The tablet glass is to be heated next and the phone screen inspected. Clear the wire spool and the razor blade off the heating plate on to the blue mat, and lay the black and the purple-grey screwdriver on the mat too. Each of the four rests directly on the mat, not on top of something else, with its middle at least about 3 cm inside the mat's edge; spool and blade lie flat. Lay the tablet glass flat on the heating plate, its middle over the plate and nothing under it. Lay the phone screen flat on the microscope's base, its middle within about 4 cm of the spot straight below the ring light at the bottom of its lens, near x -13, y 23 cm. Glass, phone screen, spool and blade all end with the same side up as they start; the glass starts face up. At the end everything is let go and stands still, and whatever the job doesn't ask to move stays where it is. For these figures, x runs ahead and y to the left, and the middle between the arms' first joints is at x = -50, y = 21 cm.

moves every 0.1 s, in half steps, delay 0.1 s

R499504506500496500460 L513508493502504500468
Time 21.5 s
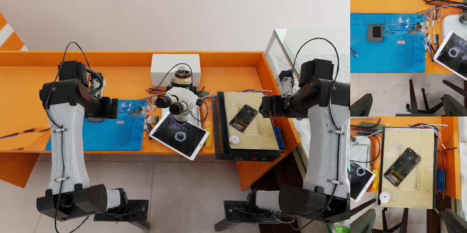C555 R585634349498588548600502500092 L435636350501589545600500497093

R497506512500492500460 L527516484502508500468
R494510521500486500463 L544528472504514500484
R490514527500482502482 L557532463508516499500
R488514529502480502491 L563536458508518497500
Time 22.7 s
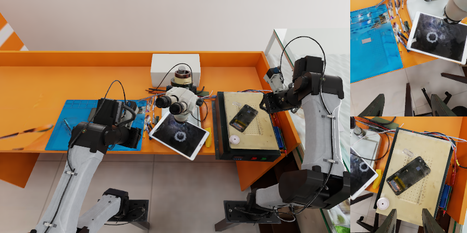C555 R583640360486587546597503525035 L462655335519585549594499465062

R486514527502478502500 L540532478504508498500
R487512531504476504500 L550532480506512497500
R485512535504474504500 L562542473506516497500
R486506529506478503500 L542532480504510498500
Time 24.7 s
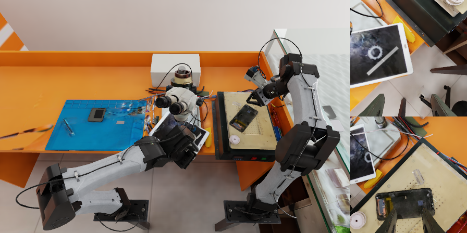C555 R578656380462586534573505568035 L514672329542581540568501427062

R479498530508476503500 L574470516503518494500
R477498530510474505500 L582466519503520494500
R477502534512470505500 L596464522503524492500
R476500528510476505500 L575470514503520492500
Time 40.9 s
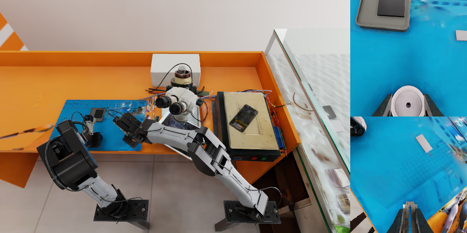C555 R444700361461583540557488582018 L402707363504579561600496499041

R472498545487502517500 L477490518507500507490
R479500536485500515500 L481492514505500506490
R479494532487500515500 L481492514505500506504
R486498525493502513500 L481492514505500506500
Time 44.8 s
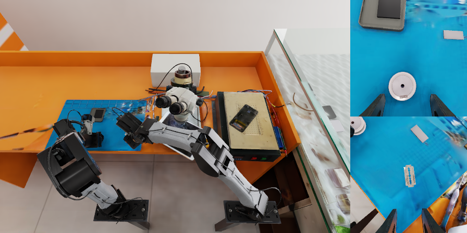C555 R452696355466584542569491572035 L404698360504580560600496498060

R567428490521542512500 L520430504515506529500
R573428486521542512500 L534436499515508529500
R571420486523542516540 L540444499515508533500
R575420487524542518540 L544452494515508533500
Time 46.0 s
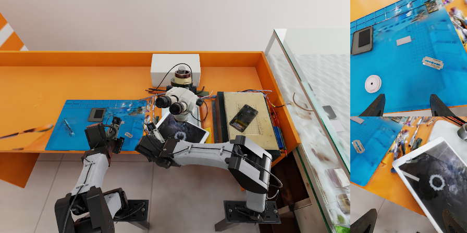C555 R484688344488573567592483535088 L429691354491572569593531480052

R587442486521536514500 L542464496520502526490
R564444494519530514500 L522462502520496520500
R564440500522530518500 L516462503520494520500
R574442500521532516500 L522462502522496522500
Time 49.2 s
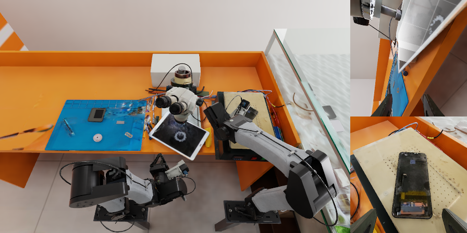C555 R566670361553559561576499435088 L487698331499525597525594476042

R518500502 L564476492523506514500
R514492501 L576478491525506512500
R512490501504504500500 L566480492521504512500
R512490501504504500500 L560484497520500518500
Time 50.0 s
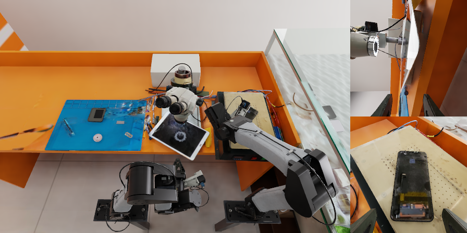C555 R566672361553559560576498435088 L503701329505512599507599488042

R512488503506504499500 L540486503511496511500
R512488503506504499500 L536482503508496505500
R512488501504504500500 L534482503508494503500
R512488501504504500500 L530480503508494497500
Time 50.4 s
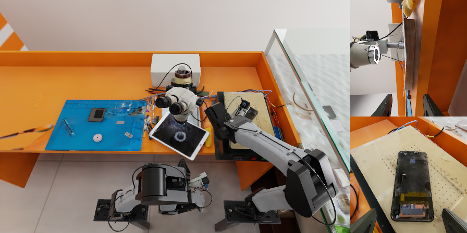C555 R566672361553559560576498435088 L507703329505510599498600490042

R512488501504504500500 L530480503508494495500
R512488501504504500500 L530482503508494495500
R512488501504504500500 L533484505508494495500
R512488501504504500500 L526482504508494495500
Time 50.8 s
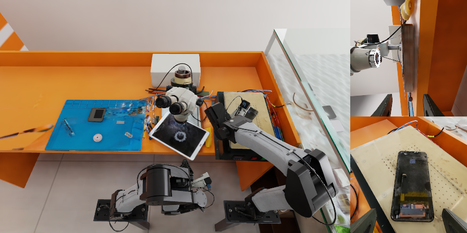C555 R566672361553559560576498435088 L510703329505508600496600492042

R512488501504504500500 L518480504506494495500
R512488501504504500500 L514478503506494495500
R508488501 L514478503505494492500
R506488501 L514478503505494490500
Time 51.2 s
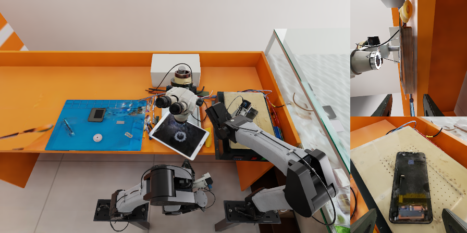C555 R567672361554559560575498434088 L511704329505507600493600493042

R504488500 L514478503503494490500
R504488500 L514478503503494488500
R504488502 L516476503505494484500
R504488502 L520470504504494478500
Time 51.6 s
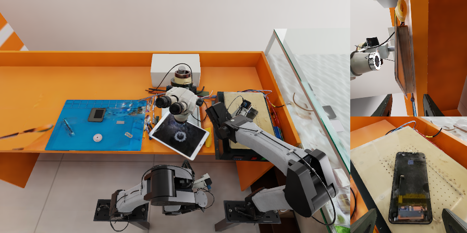C555 R567672361554559560575498434088 L510705329504508600489599493042

R504488500 L518472502504494482500
R504488500 L516474503505494484500
R504488502 L518472502504494482500
R504488502 L518472502504494482500
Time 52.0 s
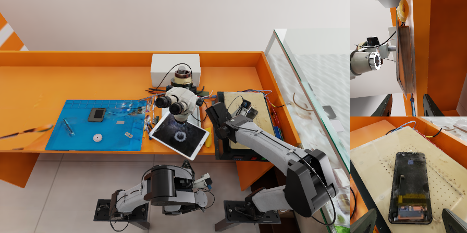C555 R567672361554559560575498434088 L510705329504508600490599493042

R504488500 L518472502504494482500
R504488500 L518472502504494482500
R504488500 L518472502504494482500
R504488502 L512476503503496486500
R504488502 L508480501503496490500
R502488500 L504488502501498494500
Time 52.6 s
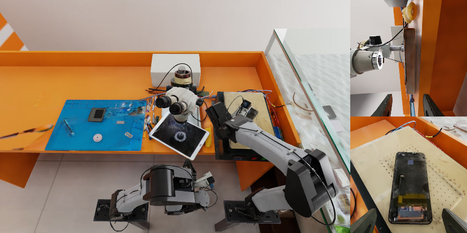C555 R568672361554559560575498434088 L512702330503506600496600494042

R502488500 L504492502
R502488500 L504492502
R502488500 L504492502
R502488502 L504492502
R502488502 L504492502
R502488502 L504492502
R502488500 L504494502
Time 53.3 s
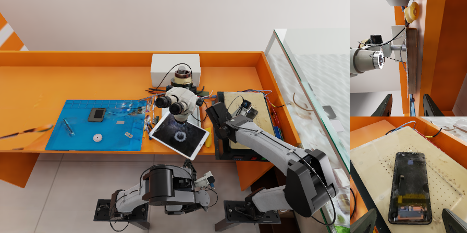C555 R568672361554559560575498434088 L512702330503506600496600494042

R502488500 L502496502
R502490502
R502490502
R502490502
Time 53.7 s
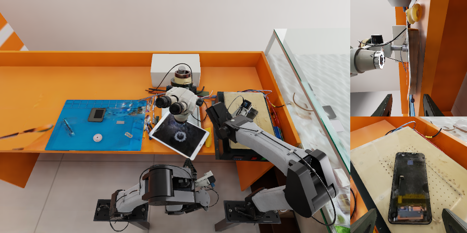C555 R568671361554559560575498434088 L512701330503506600498600494042

R502490502
R504500502 L499500508500496500500
R508510501 L497500516500494500500
R508524501504504500500 L497500530500488500500
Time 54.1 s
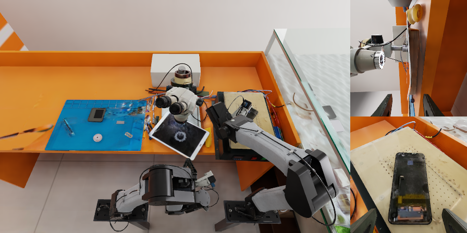C555 R568671361554559560575499434088 L513701330502506600498600494042

R510536497 L491500541500484502500
R508532497 L493502535500486504500
R508530495 L490506529499488506500
R506528497 L490510527499490508500
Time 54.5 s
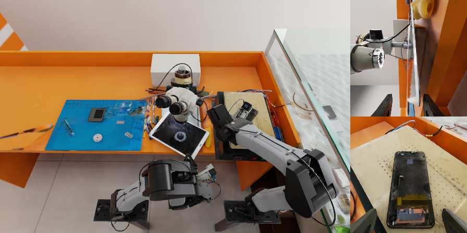C555 R568674362554558561574501433088 L512700335495505600500600495042

R504528498 L492506527500490502500
R504528498 L494506525500492500500
R504526498 L494512519499494506500
R504526498 L491514517499494508500
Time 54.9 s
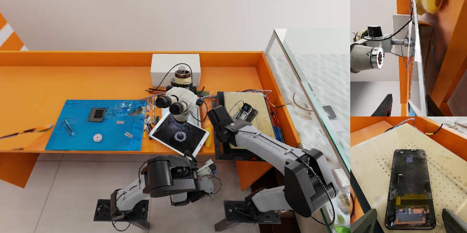C555 R569676362554558561574501433088 L512699339490505599502600495042

R504526498 L494516519499494506500
R504528498 L494518519497492508500
R504524496 L493518513497494508500
R504520496 L495514506
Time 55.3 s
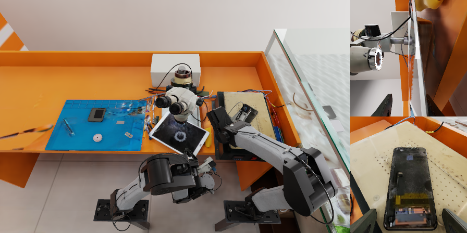C555 R569677362554558561574501433088 L511700342486506599496600494042

R504518498 L496506504
R504518498 L496506504
R504518498 L494508505
R504518498 L494508505
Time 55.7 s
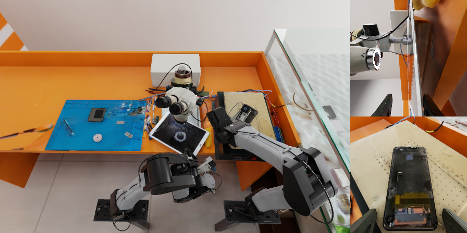C555 R569677362554558561574501433088 L511700342486506599499600494042

R504518498 L494508505
R504516496 L496508504
R502516496 L496508504
R501516494494500499500 L496508504
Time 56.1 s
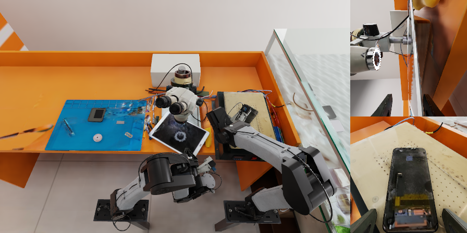C555 R569677362555557561574501433088 L511700342486506599499600494042

R501516494494498499500 L496508504
R499516494494498501500 L496508504
R499516494494498501500 L496508502
R499516494494498501500 L496508500
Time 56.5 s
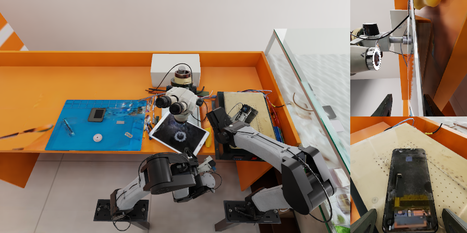C555 R569677362556556561574501432088 L511700342486506599499600494042

R499516494492498501500 L496508500
R499516494492498501500 L496508500
R499516494492498501500 L496508500
R499516494492498501500 L498508500
R499516494492498501500 L498508500
R499516494492498501500 L498508500
R499516494494498501500 L498506500
R498514496494498501500 L498506500
R499514494494498501500 L498506500
R499514494494498501500 L498506500
R498514496494498501500 L498506498
R497514494494498501500 L498506498
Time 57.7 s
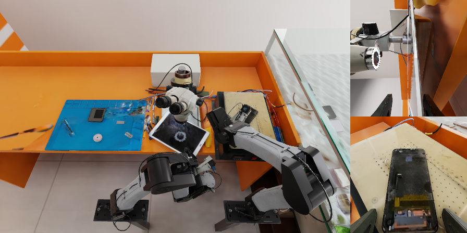C555 R569677362556556561574501432088 L511701342485506599499600494042

R497514494494498501500 L498504500
R498514496494498501500 L498504500
R498514496494498501472 L498504500500502502460
R498514496494498501472 L500504498500502502460
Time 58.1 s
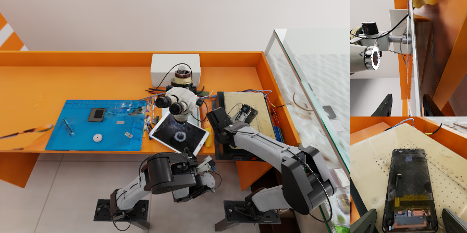C555 R569677362556556562574501432075 L511700342486505599503600495018

R499514494494498501485 L496506498499502510483
R499514494494498501490 L496506498497502510500
R499514494494498501490 L496508498497502508500
R497514494494498501490 L496506498497502506500
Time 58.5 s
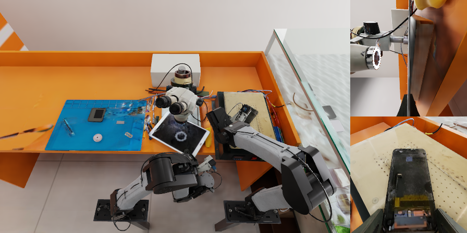C555 R569677362556556562574501432071 L511701342485505599500600495003

R499514494494498501490 L496502498
R499514494494498501490
R499514494494498501490
R499514494494498501490
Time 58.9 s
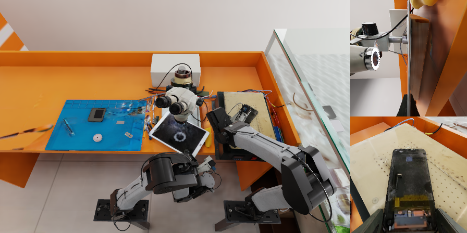C555 R569677362556556562574501432071 L511701342485505599499600495003

R499514494494498501490
R499514494494498501490
R499514494494498501490
R499514494494498501490
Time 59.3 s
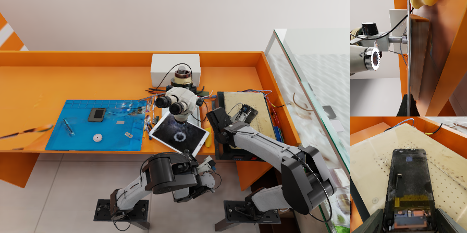C555 R569677362556556562574501432071 L511701342485505599499600494003

R499514494494498501490
R499514494494498501490
R499514494494498501490
R499514494494498501490
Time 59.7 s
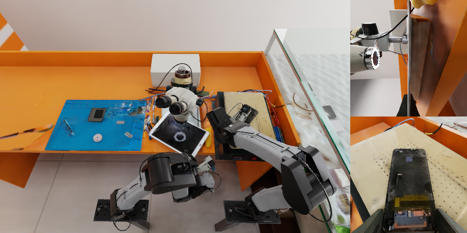C555 R569677362556556562574501432071 L511701342486506599499600494003

R499514494494498501490
R497504494494498501490 L500498496
R497496494494498501490 L499492492502502500499
R498476496494498501490 L501478484502506498499
R496458498 L498468474502508504499
R492440503501496506490 L494458452503516506499
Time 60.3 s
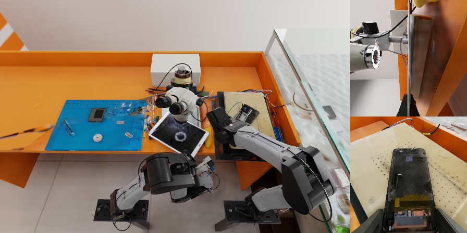C555 R570677361557557559573496432071 L509700342488506599500600494003

R489422511507496509490 L492452434502522502499
R487424515511496511490 L497460446502518502499
R486416521517496511490 L497460444502520496499
R490412519519496508490 L492466434501524494499
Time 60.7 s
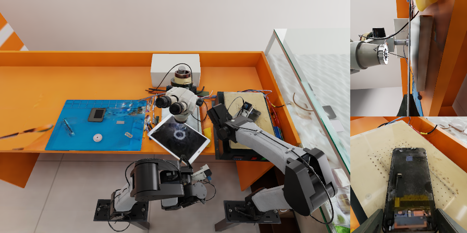C555 R570673359557561555574491434071 L507695332500507600496600493003

R492408519519494508490 L492466426501528492499
R498410518519488508490 L501464424501530488499
R504416518517482509490 L507462421501532486499
R503426516515482509490 L510464433503526486499
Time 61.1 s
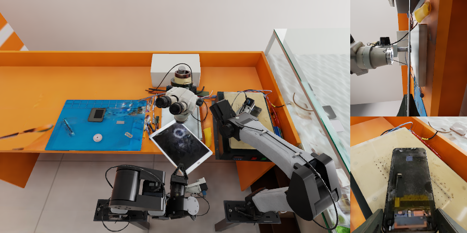C555 R571667360553562558577493437071 L505691319521508597495600492003

R505436514513476507490 L521456438503526486499
R507444513510472505490 L527450439503526492499
R511450507508472503490 L531446441504526496499
R512460503506470499490 L538436455504524498499
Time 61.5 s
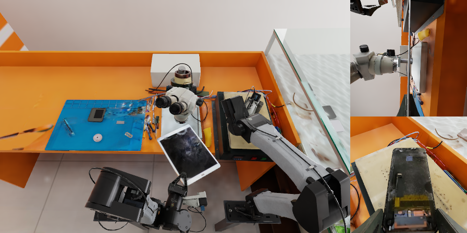C555 R573662362546561564582498443071 L509686310536508593502600491003

R512464505506468499490 L545432466506524501499
R512464503506468499490 L546432472508524505499
R512462505506464501490 L555436485511528509499
R513460507506462501490 L568432498513530507499
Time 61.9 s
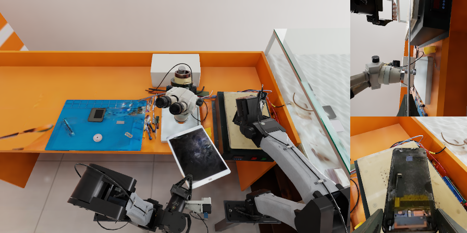C555 R579660362537562569589498455071 L515677306549506587505599490003

R508462505508464501490 L571436504512530503499
R505460506510460501490 L580442515512532503499
R507460507510458501490 L590444524510538499499
R503458508510464501490 L584446519510536495499
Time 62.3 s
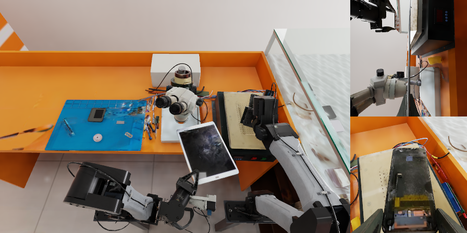C555 R585659362526564572594499467071 L522673311557506582500600493003

R499458508512462499490 L586450523509538493499
R501454508514460501490 L589454530509540493499
R501452506516464501490 L583456531507534493499
R495450508516464499490 L581460533510536495499
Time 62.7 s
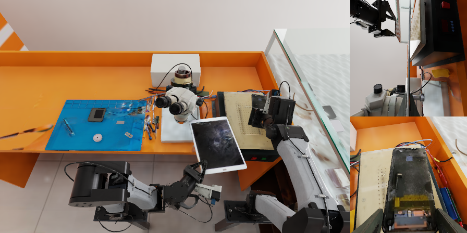C555 R588659362518565574597499477071 L529671318566506575499600492003

R493448509518466498490 L584462539512538495499
R495446510518468498490 L578466545512536497499
R493444511518472498490 L578464547514536495499
R491444511518476498490 L579458549515538493499
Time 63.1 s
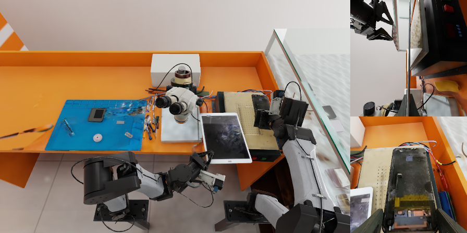C555 R591659361507565576599501490071 L537672329575508565497600491003

R491444513518478498490 L577460554515538493499
R491444513518484498490 L573462556517540492499
R489444513518488496490 L573464556519540492499
R489442513518490496490 L571468554519540492499
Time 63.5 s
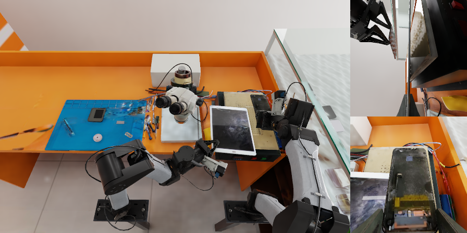C555 R591659361502564577600502495071 L544673340582508557497599491003

R491444513516492497490 L562478545519538492499
R493444513516494497490 L553486534518536494499
R493444513516496497490 L544492522518530496499
R495444512516496497490 L537490511516524497499
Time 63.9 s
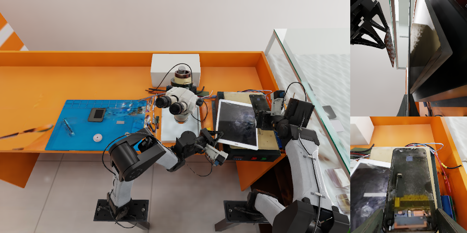C555 R591659361501564577600501497071 L550675351590506544497600493003

R495444512516496497490 L530498499514518497499
R495442512516496497490 L526504496514514497499
R495444512516496497490 L524508496512512497499
R495442512516496497490 L522510498510510497499
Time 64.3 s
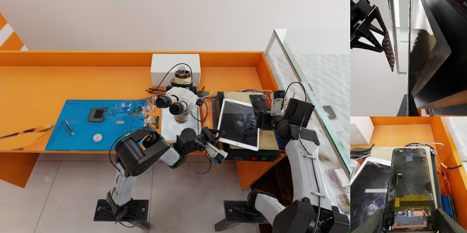C555 R591659361501564577600502497071 L552676352592504540498600496003

R495442512518496496490 L520512496508508497499
R495442512518496496490 L518508496506508499499
R495442512518496496490 L518510496504508500499
R495442512518496496490 L518514496504508500499
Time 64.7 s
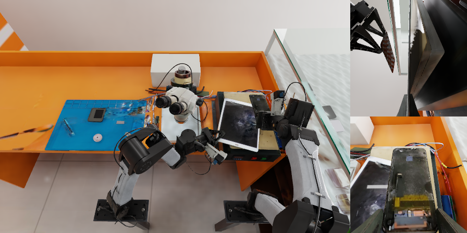C555 R591659361501564577600502497071 L552677352592502540498600498003

R495442512516496497490 L518518496504508500499
R495446510516496497490 L516516497502506500499
R495460508512496499490 L516512497500506500499
R494472505510498499490 L516512497500506500499
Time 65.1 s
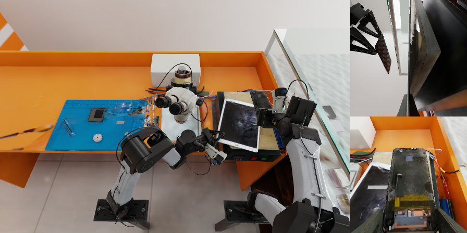C555 R591655362501562579600501498071 L552678352592501539499600499003

R496472504510498499490 L516512497500506500499
R496472504508498497490 L516510497500506500499
R496474502508498497490 L516510497500506500499
R496474502508498497490 L516510497500506500499
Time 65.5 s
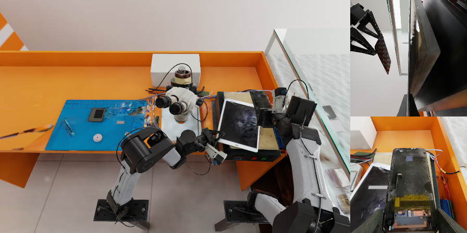C555 R591655363500561579600501499071 L552678352592501539499600499002

R496474502508498499490 L516510497500506500499
R496474502508498499490 L516510497500506500499
R496474502508498499490 L516510497500506500499
R498474502508500497490 L512510495
R498474502508500497490 L507508493
R498476502508500497490 L504506496
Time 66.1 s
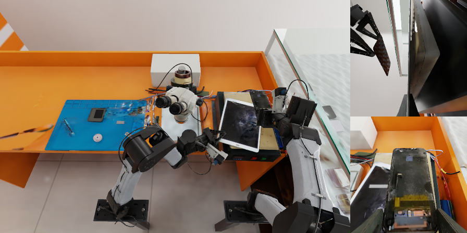C555 R590655362500561579600501499071 L553679352592501538499600500002

R498476502508500497490 L504506496
R498478504506500497490 L504506496
R498478504506500497490 L503506494
R500478504506500497490 L504506496
R500482502 L504506496
